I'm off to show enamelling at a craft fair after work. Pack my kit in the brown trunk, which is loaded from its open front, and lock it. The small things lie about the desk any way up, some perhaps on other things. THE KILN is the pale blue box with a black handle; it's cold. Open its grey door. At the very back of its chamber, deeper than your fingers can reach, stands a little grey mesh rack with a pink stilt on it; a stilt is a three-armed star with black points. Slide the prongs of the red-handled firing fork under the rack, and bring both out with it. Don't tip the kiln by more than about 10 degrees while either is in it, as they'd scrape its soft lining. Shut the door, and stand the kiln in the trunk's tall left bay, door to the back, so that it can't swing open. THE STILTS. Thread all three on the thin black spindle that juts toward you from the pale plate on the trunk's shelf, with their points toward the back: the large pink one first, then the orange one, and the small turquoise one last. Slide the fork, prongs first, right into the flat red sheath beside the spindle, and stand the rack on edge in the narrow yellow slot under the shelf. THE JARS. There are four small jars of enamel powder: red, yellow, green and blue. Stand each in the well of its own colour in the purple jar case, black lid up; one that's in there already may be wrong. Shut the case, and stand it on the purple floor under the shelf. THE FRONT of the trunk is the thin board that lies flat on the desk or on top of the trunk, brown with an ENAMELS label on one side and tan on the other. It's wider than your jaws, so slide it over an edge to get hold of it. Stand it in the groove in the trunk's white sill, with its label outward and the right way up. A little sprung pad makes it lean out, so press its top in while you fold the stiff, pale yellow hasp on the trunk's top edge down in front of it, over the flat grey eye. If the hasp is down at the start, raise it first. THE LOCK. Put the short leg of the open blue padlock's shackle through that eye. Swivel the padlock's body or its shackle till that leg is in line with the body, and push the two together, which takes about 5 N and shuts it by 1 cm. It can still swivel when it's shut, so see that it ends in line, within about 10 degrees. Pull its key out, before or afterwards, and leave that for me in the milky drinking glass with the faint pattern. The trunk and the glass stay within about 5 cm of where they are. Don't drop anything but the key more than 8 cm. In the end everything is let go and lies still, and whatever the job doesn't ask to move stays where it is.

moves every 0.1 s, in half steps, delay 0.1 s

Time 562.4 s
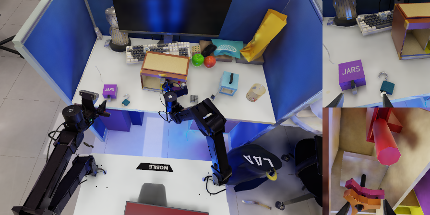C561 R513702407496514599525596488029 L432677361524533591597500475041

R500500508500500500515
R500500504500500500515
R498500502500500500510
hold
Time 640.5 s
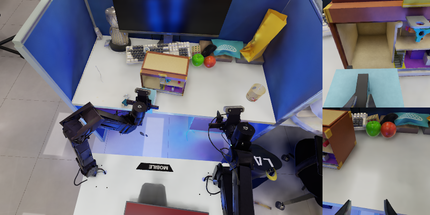C561 R573678347493532595600502507031 L483702385517529594598502482012

L508464530509498489490
L505466524510498491490
L505468516510498491490
L505468512510498491490
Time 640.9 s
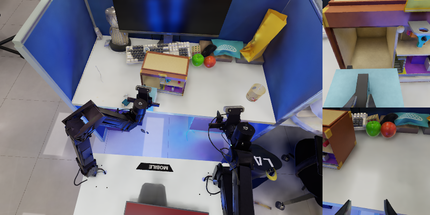C561 R573678347493532595600502507031 L484702387517529594598502482012

L505468512510498491490
L503466512510498491490
L503466512510498491490
L505466510510498491490
L502468508510498491490
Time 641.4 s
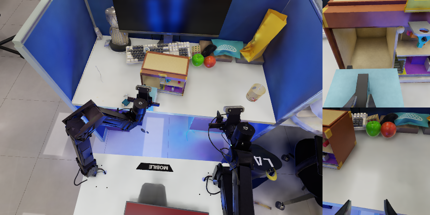C561 R573678347493532595600502507031 L484701388517528594598501482012

L502476506508498494490
L500484504506498498490
L500492502
hold
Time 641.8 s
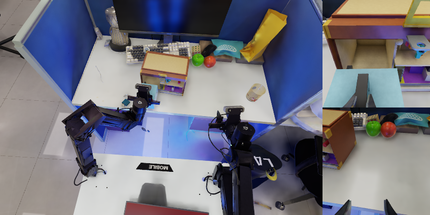C561 R573678347493532595600502507031 L484698389517525595599499483012

hold
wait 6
L500500502500500502490
L500500502500500504490
L500500508
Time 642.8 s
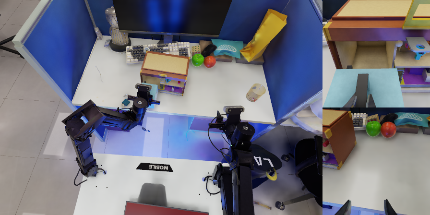C561 R573678347493532595600502507031 L485697389517524596599500483012

L501504512
L501506514
L501510514
L503512512
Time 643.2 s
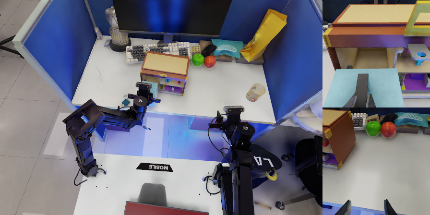C561 R573678347493532595600502507031 L485696392516523596599500484012

L505512512
L505512514
L505510514
L505510514
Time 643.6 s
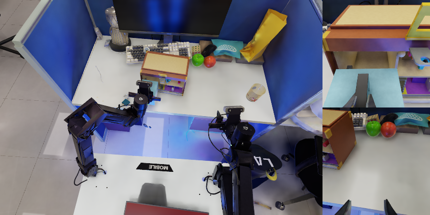C561 R573678347493532595600502507031 L485696394516523596599500484012

L505510514
L503512512
L503512512
L505512514
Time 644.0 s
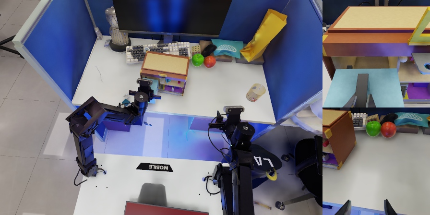C561 R573678347493532595600502507031 L486697397516523596599500484012

L505510512
L505510512
L505510514
L505510512
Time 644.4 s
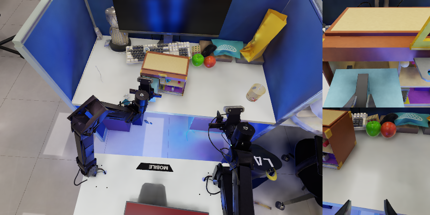C561 R573678347493532595600502507031 L486697399516523596599500484012

L503510512
L505510514
L505510514
L505510512
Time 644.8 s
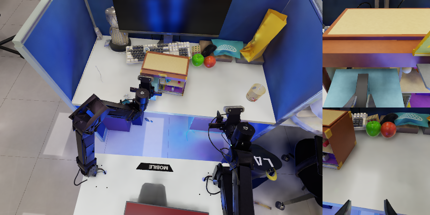C561 R573678347493532595600502507031 L487697402516523596599500484012

L505510512
L502510508
L502510504
L502510502
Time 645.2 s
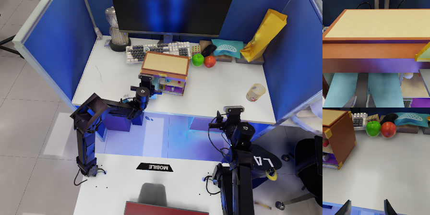C561 R573678347493532595600502507031 L487697403516523596599500484012

L502508500
L502508500
L502508500
L500508500
L500504500
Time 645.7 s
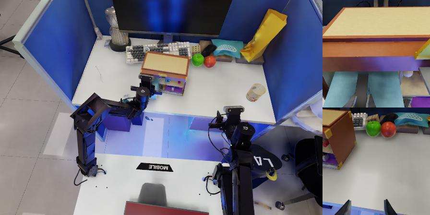C561 R573678347493532595600502507031 L487697403516524596599500483012

hold
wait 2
L503500510
L503500520
L504502528
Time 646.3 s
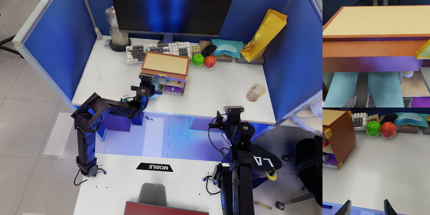C561 R573678347493532595600502507031 L488698405517525595598500483012

L504502528
L503502524
L505500518
L505502514
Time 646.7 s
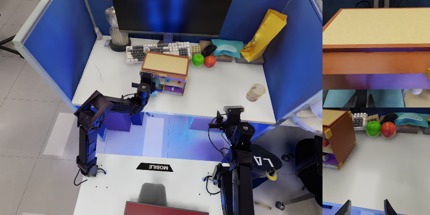C561 R573678347493532595600502507031 L488698410516525596599501483012

L503504514
L503506514
L503504510
L502502508
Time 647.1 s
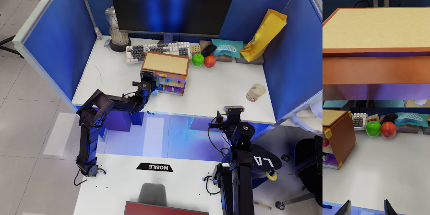C561 R573678347493532595600502507031 L489699412516525595599501483012

L502502508
L500502506
hold
L500502500500500500514
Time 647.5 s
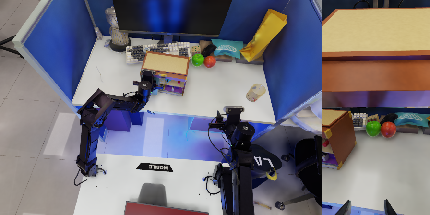C561 R573678347493532595600502507031 L489699413516525596599501483012

L500502500500500500513
L498506500500500502510
L500508498
L500508498
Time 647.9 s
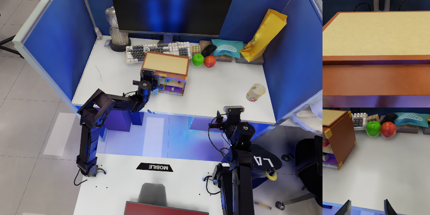C561 R573678347493532595600502507031 L489698414516523596599501484023

L500508498
L500506498
L500506498
L500506498
